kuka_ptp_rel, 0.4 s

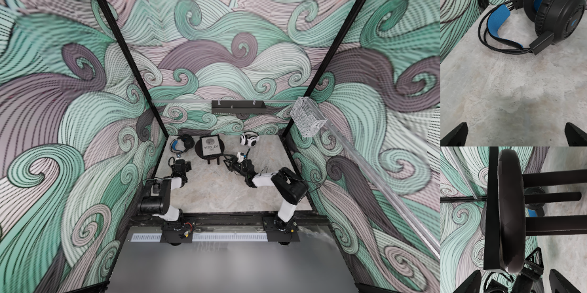R joints 39 104 42 58 -9 90, 368 24 168, 67 74 -7, -6 -4 -100, 61. L joints 1 88 28 28 -17 -5, 383 353 75, 81 29 -50, 29 -95 -8, 88. Camera -121 57 878, 64 0 -76, 0 -100 0

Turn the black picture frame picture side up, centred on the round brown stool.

R: PTP_REL {A1 -0.53, A2 -2.96, A3 -3.15, A4 -0.09, A5 -0.55, A6 -0.09}
R: GRIP(61.5)
